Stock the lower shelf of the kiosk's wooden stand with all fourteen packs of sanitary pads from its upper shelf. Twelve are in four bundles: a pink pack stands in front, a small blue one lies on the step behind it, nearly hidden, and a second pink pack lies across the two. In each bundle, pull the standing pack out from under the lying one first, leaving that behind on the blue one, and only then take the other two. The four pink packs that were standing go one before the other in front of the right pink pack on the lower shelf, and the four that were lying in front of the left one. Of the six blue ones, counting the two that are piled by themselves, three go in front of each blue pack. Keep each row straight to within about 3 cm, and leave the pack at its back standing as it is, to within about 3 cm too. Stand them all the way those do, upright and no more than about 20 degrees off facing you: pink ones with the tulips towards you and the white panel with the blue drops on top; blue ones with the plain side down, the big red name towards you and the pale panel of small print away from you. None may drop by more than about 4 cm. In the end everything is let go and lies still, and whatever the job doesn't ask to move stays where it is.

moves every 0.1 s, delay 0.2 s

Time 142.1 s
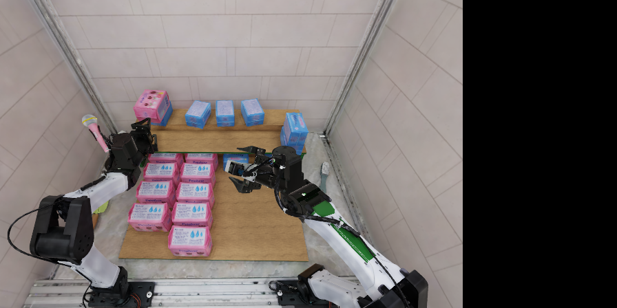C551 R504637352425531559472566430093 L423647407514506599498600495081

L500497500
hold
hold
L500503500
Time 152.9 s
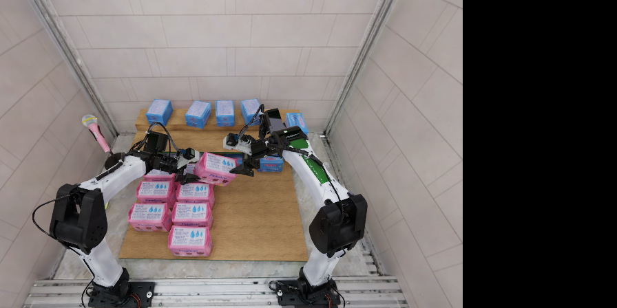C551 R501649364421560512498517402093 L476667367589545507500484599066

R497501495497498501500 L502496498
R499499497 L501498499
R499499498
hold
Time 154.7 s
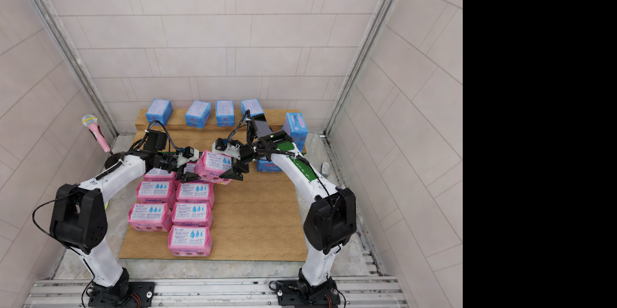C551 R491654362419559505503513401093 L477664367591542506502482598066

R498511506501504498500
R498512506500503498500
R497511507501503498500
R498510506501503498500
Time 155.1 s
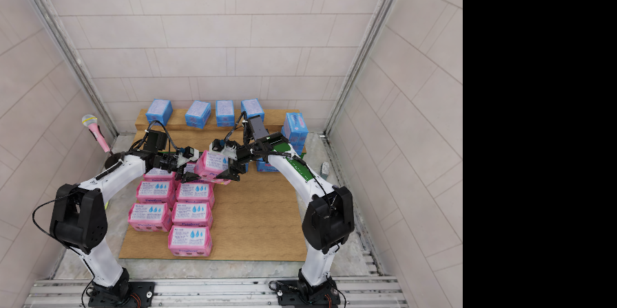C551 R489655363419559506502513401093 L477664367591542506502482598066

R499509506501503498500
R501508505500503498500
R502508505500503498500
R503508505500503498500
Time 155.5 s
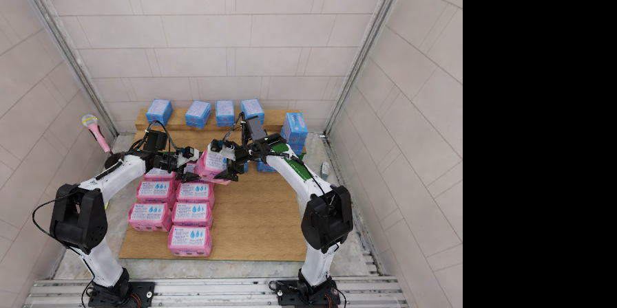C551 R488656363419558506502513401093 L477664367591542506501482598066

R503507505500503498500
R502506504500503498500
R502504503
R501502502
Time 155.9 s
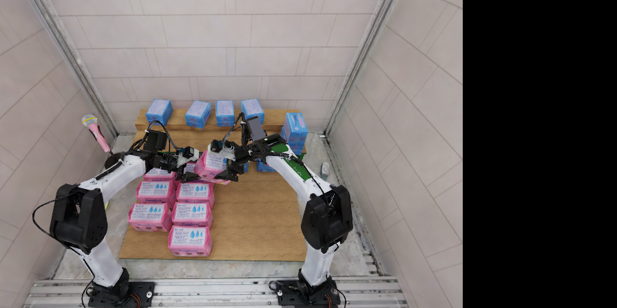C551 R488657364420559507501513401093 L477664367591542506501482598066

hold
hold
hold
hold
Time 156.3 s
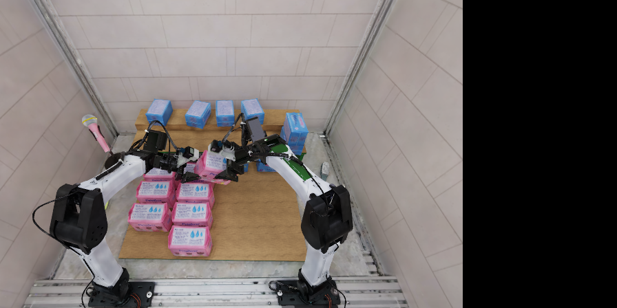C551 R488658364421560508499513401093 L477664367591542506501482598066

R500500499500499500460
R500500499500499500460
R500500499500499500460
R500500498500499500460
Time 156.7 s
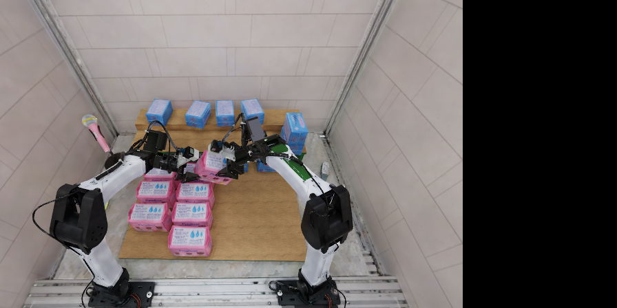C551 R488658365421560509499513401072 L477665367591542506502482598066

R500499498500499500460
R500499498500499500460
R500499498
R500499498
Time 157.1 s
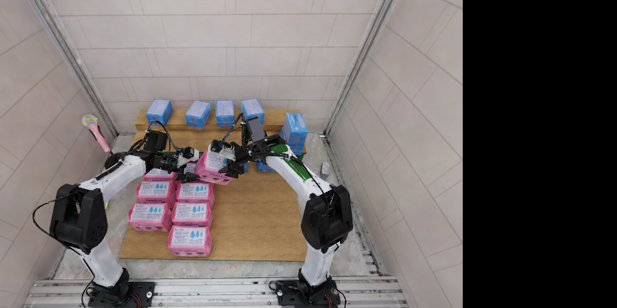C551 R488658365421560509499513401069 L477665367591542506502482598066

R500499498
R500499499
R500500499 L499500500500500500527
R500500499 L499500500500500500528
R500499499 L499500500500500500524
R498496501
R498494503502500502490
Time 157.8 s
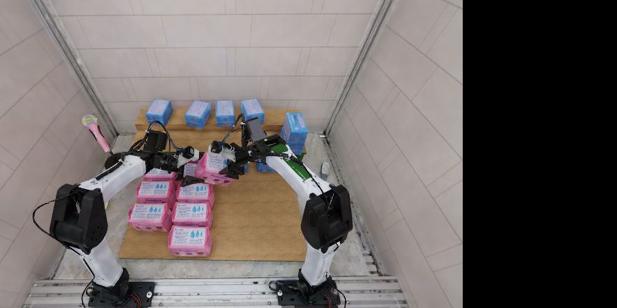C551 R489659364421562507500512401069 L477665367591542506502482598092

R498493503503500502490
R497493503503500502490 L498499499
R498494503503500502490 L495498499
R498494503 L485494498
R499495502 L475489497
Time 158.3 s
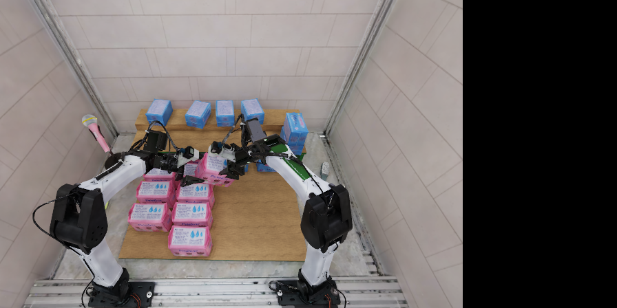C551 R489659364422562507500512401069 L477665367591542506502482598092

R499497499500501500490 L466483497
R500499496499501498490 L463478494501501499500
R497499490498501495490 L462476490501498498500
R494499485497502493490 L461476488500496497500
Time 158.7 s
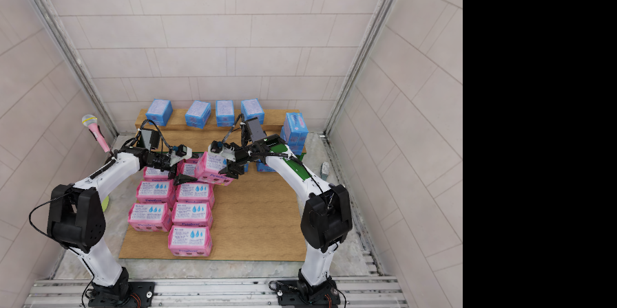C551 R488659364421561508500513401069 L469663368590543508499483598092

R494499484496502492490 L465479488499495496500
R489498480496503491490 L465481490498493496500
R486496478496503491490 L465484491497491496500
R481494475496504491490 L462484492496489495500
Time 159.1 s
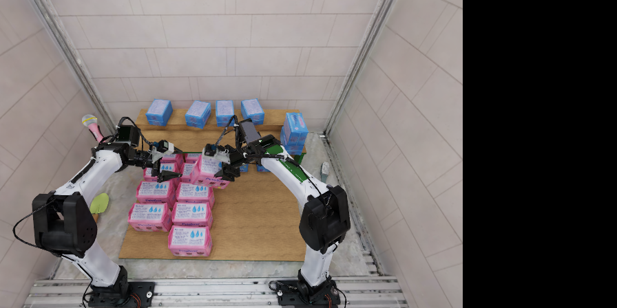C551 R484658360423564505503512401069 L456656368589542516491480598092

R488496482497504493490 L473488491496493496500
R487498483497505492490 L475488493496492495500
R484499483497506492490 L473489494495490495500
R476498479497506491490 L467485494495487495500
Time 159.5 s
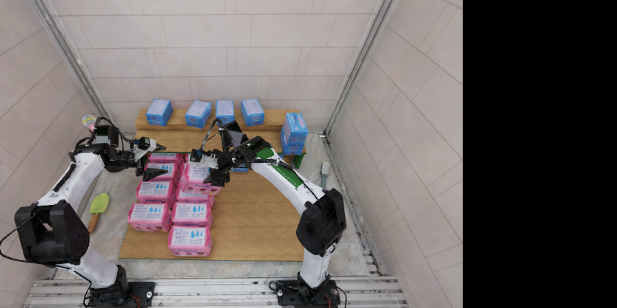C551 R477656352426567502506510401069 L444651368588540527480479596092

R480501484497505492490 L473487495496490495500
R481507486496506491490 L478488495496490495500
R481513488495507490490 L479490495494489495500
R476513485496507489490 L475488495494486495500
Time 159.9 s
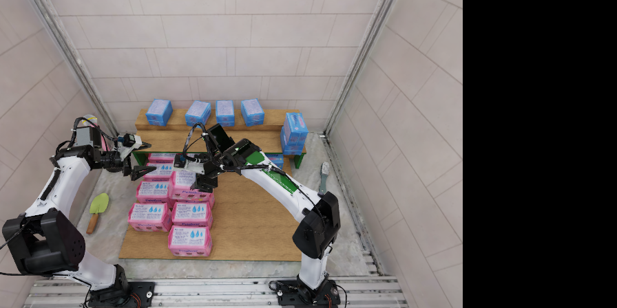C551 R467652344429570501508510401069 L433646368584539539466480592092

R481511487497506491490 L479489497496489496500
R482509485498506491490 L482491497496488497500
R482509486498507491490 L483493498495487497500
R477508484498508491490 L479493498494484498500
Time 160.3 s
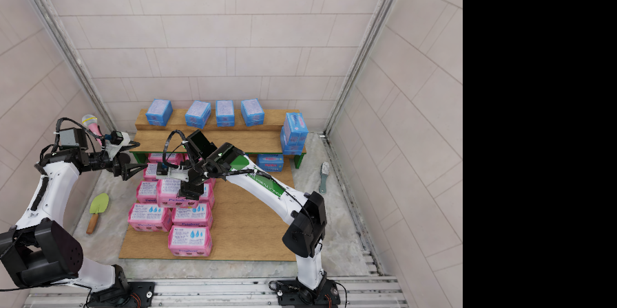C551 R458653337433574499508506401069 L426641367580537548455484588092

R482510486498506492490 L482494499496487499500
R484511484498507491490 L484496498496486499500
R484511485499508491490 L485500497495485498500
R478509482500508491490 L483500496495482498500
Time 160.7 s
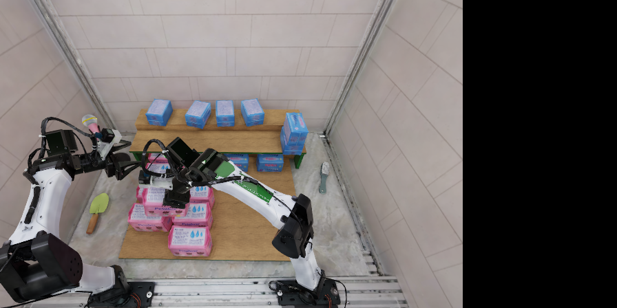C551 R449653329436577499508505400069 L422637365574537557444487582092

R484510484500506493490 L485498498496486499500
R485513484500507492490 L485499497497485500500
R485515485500508492490 L484502496496484499500
R478513483501508493490 L482504493496481499500
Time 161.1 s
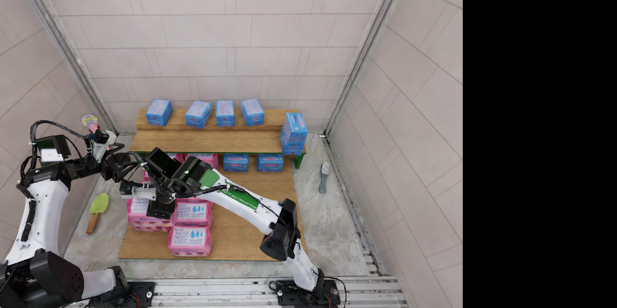C551 R440653321438579499507504400070 L418636362566537565433490574092

R484514486500507493490 L485501496497485499500
R486518484500507493490 L483500496498484499500
R487522486501508492490 L479501495498482498500
R483523486502508492490 L477503492497480498500
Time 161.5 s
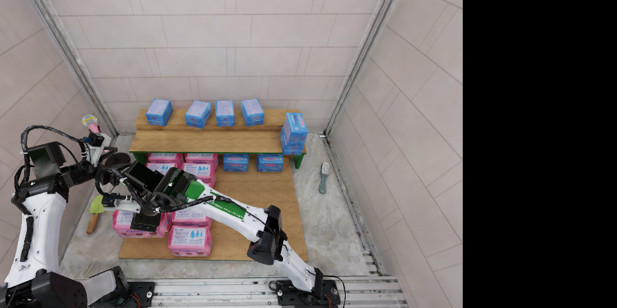C551 R432655313440580499506503400070 L416635359557538573424492564092

R481532486502507491490 L475500489498477498500
R486543489502507489490 L474498488498475497500
R498539498501507488490 L478501493498480497500
R503537508502507489490 L484506495498480498500
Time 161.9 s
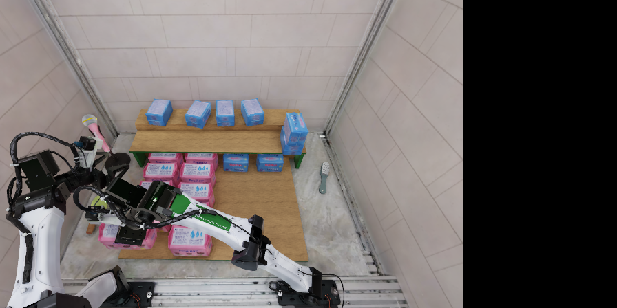C551 R424659305442581500505503400070 L411634354544538581413495550092

R503533514503507492490 L490513496498479498500
R503535516503506494490 L495518495498480498500
R503538517503506496490 L499514497501481499500
R500524519505505502490 L495508502502484500500
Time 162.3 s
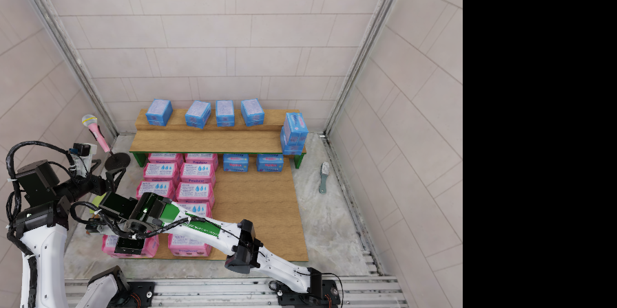C551 R423672303451587500503501400070 L409636350531539587406498534092

R495506521506505507490 L492506505501487500500
R493494520507504510490 L489502507502489500500
R493491521506504509490 L490501507501492501500
R497494520506504507490 L492502506501494501500
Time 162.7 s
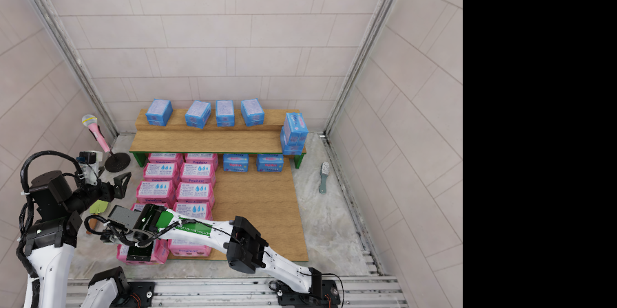C551 R425689303459591498503499400069 L411638347521537590403498524092

R499495519505504505490 L493500505501496501500
R502496517505504503490 L494499505502497501500
R502494515505504503490 L495500505
R502492515504503503490 L496500504
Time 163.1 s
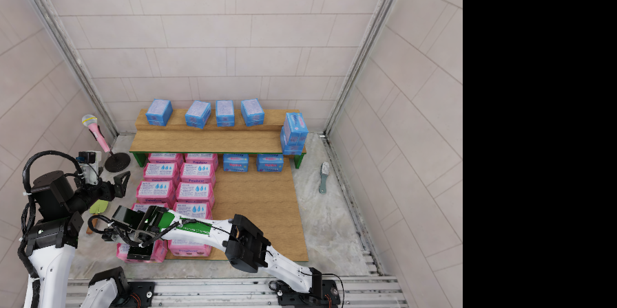C551 R423693305455589500502501400069 L410639348518537591402499520092

R504494515504503502490 L497500503
R505495515504503502490 L499500502
R505497515504503501490
R505496515504503501490
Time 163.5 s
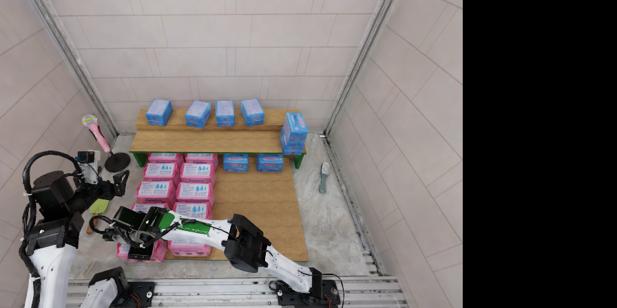C551 R423694305453588500502501400069 L409638349516536592402497518092

R505496515504503501490 L501502500
R505496514504503501490
R505496514504503500490
R505496514504503500490
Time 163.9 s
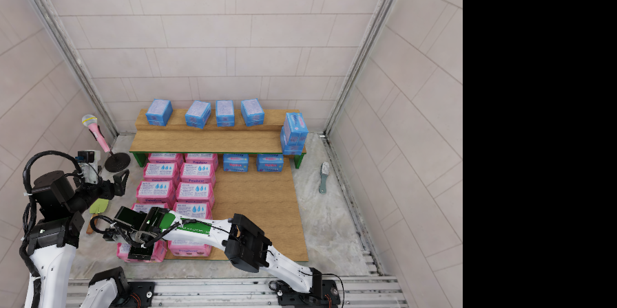C551 R423694305453588500502501400069 L409638349516536592402497518092

R505496515504503500490
R505496514504503500490
R505497511503503500490
R504498507503502499490
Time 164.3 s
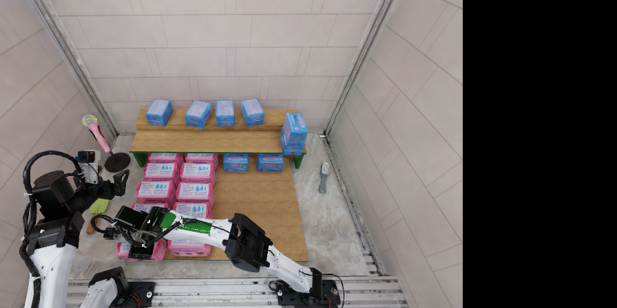C551 R423694306452588501501501400070 L409638349516536592402497518092

R502499503
hold
R501499498
R500499497
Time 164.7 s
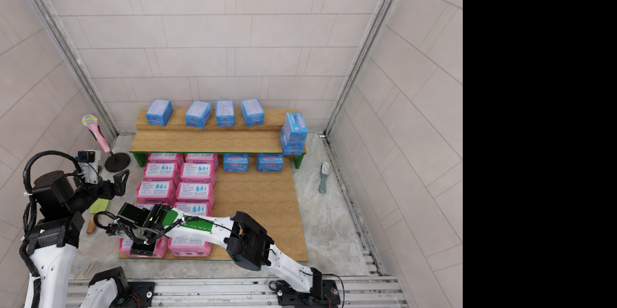C551 R424693309452588504499504400070 L409638349516536592402497518092

R500499496
R500498497
R500499498
R499499498
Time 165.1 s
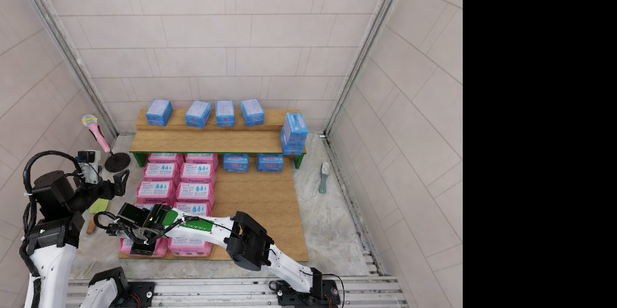C551 R424693310453588505498505400070 L409638349516536592402497518092

R498498499
R498499499
R498499500
hold
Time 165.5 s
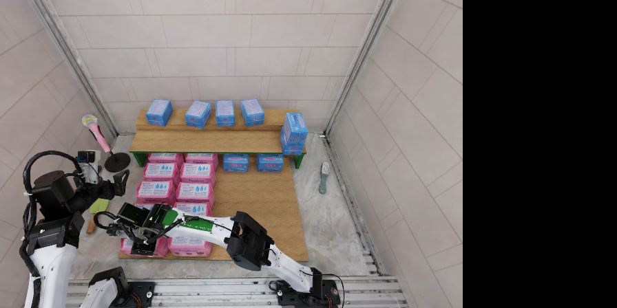C551 R424693310453588505498505400070 L409638349516536592402497518092

hold
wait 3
R499501500500500501514 L500499505
R499501500500500501513 L499498510499501500500
R499499500500500501511 L499495524497502500500
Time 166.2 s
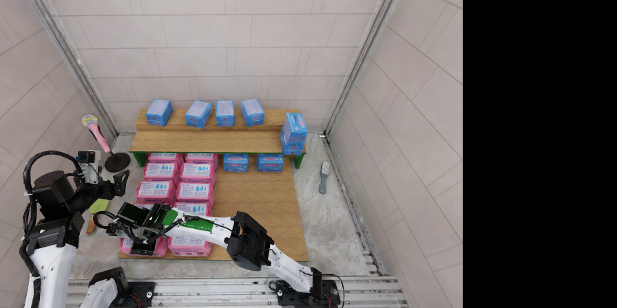C551 R424693310453588505498505400070 L409639349516536592402497518092

R502498499 L499488536498503500500
R504500498 L500482529
R504492497 L504480530502503502500
R504485497 L509478532502503502500
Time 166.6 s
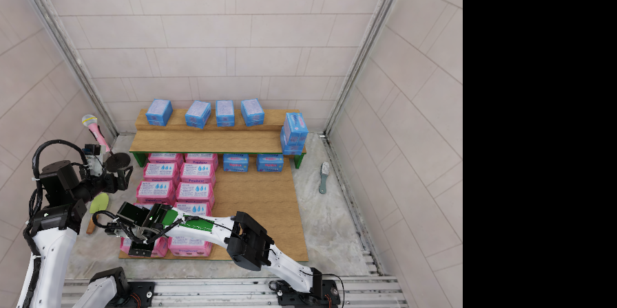C551 R423692310451587506498506400081 L409642357519544588402502521092

R504479497 L512474541502504502500
R506477496 L513482543500503502500
R510481494498501496500 L514487541500502502500
R512485493498501495500 L517488541500501502500
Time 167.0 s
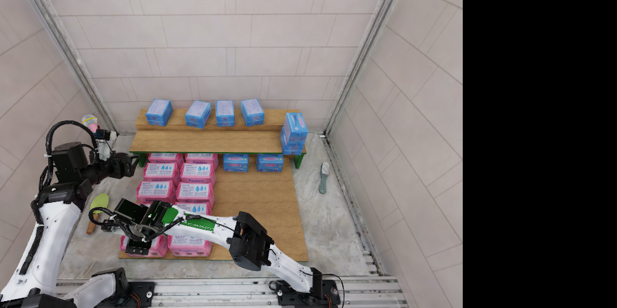C551 R421685310448585507498506400081 L413641368525547584404503527092

R512495493498501494500 L510487529
R515498493497503496500 L511488528503499502500
R516498492497506498500 L514490529503498502500
R518495491497508500500 L521490537503499502500
